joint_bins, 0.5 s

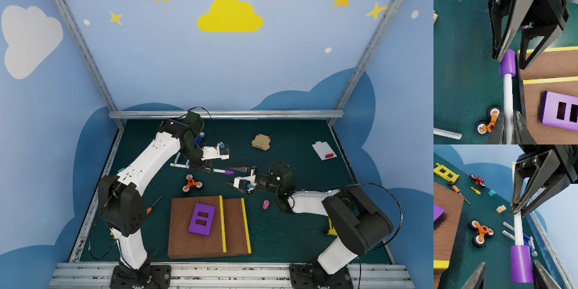R joints 30 94 35 48 -41 -50, 308 -10 166, 33 93 -15, 73 -15 66, 52. L joints -26 105 101 -72 27 60, 318 67 200, -1 -50 -87, -100 -1 1, 10. Camera -126 36 892, 63 1 -78, 0 -100 -1

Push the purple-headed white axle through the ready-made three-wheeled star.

130 132 131 129 130 129 149 128 128 128 128 128 128 0
